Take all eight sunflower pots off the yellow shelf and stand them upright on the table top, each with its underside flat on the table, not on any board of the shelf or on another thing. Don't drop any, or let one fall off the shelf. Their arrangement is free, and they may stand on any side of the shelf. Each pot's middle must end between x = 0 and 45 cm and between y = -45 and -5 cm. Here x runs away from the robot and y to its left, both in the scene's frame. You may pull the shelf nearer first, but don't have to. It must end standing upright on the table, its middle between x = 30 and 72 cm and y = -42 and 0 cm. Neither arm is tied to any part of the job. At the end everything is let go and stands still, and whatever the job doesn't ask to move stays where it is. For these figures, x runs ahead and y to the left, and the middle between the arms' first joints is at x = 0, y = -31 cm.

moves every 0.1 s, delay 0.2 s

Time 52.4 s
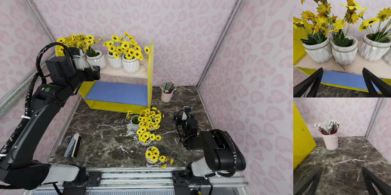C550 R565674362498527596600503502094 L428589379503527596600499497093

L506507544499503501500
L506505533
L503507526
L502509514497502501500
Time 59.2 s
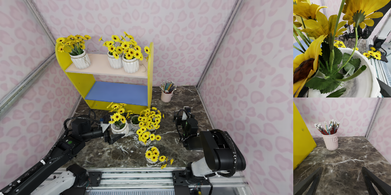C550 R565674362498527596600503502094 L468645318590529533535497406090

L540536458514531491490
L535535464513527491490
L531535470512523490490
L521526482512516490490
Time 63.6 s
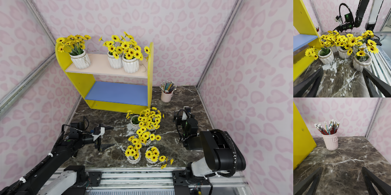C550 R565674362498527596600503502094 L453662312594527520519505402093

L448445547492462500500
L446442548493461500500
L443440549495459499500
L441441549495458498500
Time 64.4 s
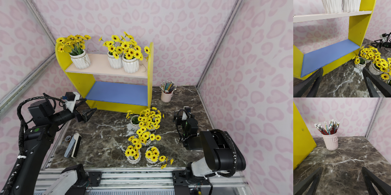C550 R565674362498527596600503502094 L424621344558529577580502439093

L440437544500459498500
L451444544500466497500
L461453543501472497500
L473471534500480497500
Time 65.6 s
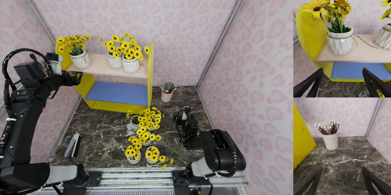C550 R565674362498527596600503502094 L403595374514531594599498486093

L495489498503497501500
L497491498503498501500
L499493498
L500494498
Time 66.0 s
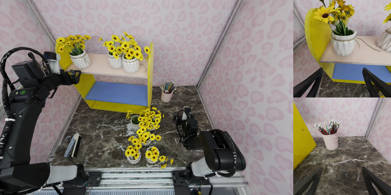C550 R565674362498527596600503502094 L402593374510530595600499490093

L501495498
L501497499
hold
hold
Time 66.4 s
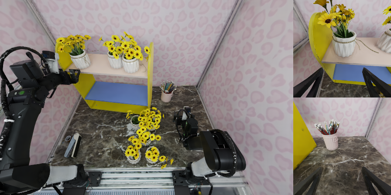C550 R565674362498527596600503502094 L401591373509528596600499491093

L501503501
L500503500
L500503500
L500503500
L500503500
L500503500
L500503501
L499504508
L499504516498498500500
L503505535
L506505552498500500500
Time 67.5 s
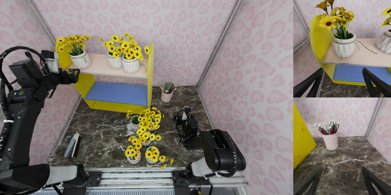C550 R565674362498527596600503502094 L402591373508527596600500491093

L505507560
L502508560
L501503551
L502499543
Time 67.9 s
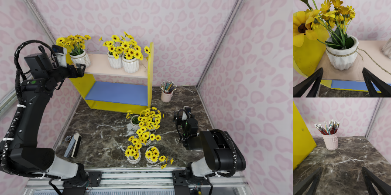C550 R565674362498527596600503502094 L404593388510529595599500490093

L502498532
L501500524
L501502512
L500502504498499499500
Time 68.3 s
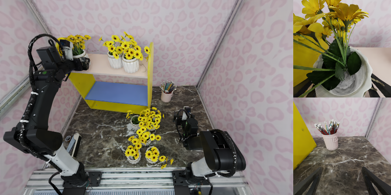C550 R565674362498527596600503502094 L405591401509527596600501490093

L500505501
L501505501
L501505501
L501505501
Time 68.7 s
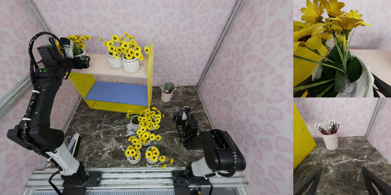C550 R565674362498527596600503502094 L405590403509526596600501491093

L501505502
L501505502
L501504502
L500503502
L500503503
L500504503
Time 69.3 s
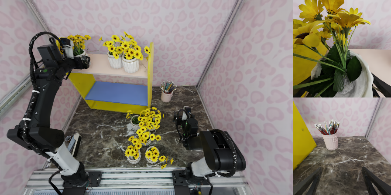C550 R565674362498527596600503502094 L406590402509527596600500491093

L500505503
L500504502
hold
hold
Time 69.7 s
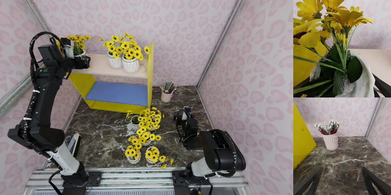C550 R565674362498527596600503502094 L406591403508528596600500491093

hold
L500501500500501500460
L500501500500501500460
L500501500500501500460
L500501500500501500460
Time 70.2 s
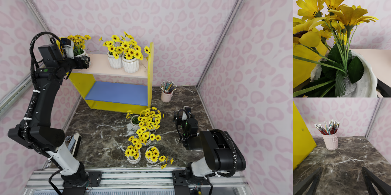C550 R565674362498527596600503502094 L405591403508528596600500492089

L500501500500501500460
hold
hold
hold
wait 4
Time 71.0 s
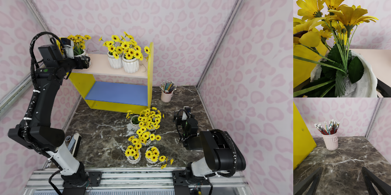C550 R565674362498527596600503502094 L406591403508528596600500491089

hold
hold
L502475489504500500490
L503449479509500500490
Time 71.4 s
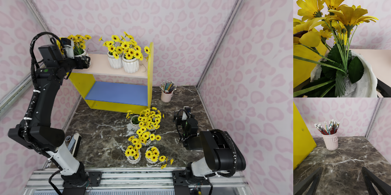C550 R565674362498527596600503502094 L406591403509527596600500491089

L503439466510501501490
L501430458512500501490
L500439438511500501490
L498444417511500501490
L500445402513502502490
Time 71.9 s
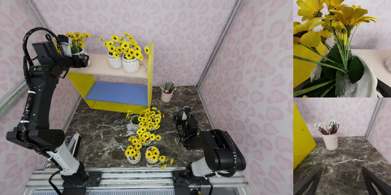C550 R565674362498527596600503502094 L407586399511529595599499489089

L505442401516504503490
L517461413516511504490
L527488426513516504490
L536519444510521504490
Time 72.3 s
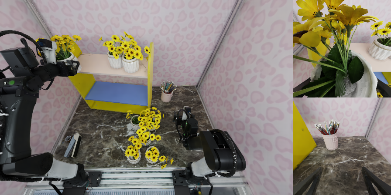C550 R565674362498527596600503502094 L407579371514527595599497486089

L542530457510524505490
L546532466513526506490
L548528471516527506490
L550525473519528506490
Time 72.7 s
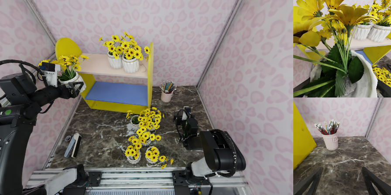C550 R565674362498527596600503502094 L416596352533531589594494467089

L552523474520530505490
L552523475520530504490
L551524477520529504490
L551526478521529503490
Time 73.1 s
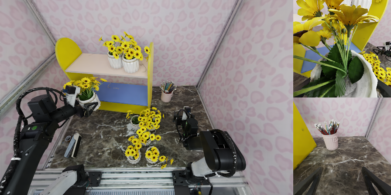C550 R565674362498527596600503502094 L430620343556531576582492443089

L550527478521529502490
L549528480522528501490
L550528482522528500490
L550531484522528499490
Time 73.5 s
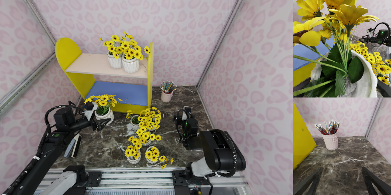C550 R565674362498527596600503502094 L444639335574530559564492424089

L549533486521527498490
L545535488520524498490
L542536491520522497490
L530529497519516496490
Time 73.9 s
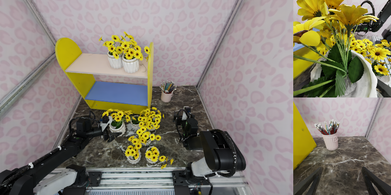C550 R565674362498527596600503502094 L460662326589530535539492408089

L520522504519511495490
L511509509520506494490
L508504511519504494490
L506501507515503495490
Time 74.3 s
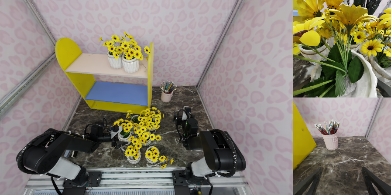C550 R565674362498527596600503502094 L469686320593532517522490403089

L505502504512503496490
L504498502509503497490
L503501499505502498490
L502500499502501499514
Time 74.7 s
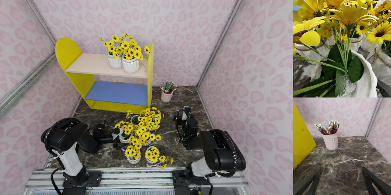C550 R565674362498527596600503502094 L469692321594529518520496402089

L502500500502501499506
L502500500501501500505
L502500501
L502499501
